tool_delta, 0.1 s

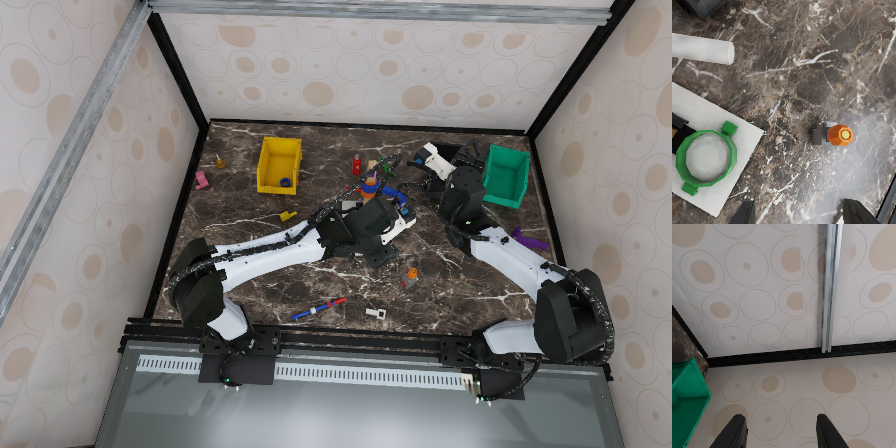R 312 683 558, 36 4 93, 13 -99 -1, 40. L 120 789 354, 54 80 24, 49 -7 -87, 51. Camera 978, 0 89 47, 100 0 0

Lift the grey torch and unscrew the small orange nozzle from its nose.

R502512500497501503499 L485523531503495503501
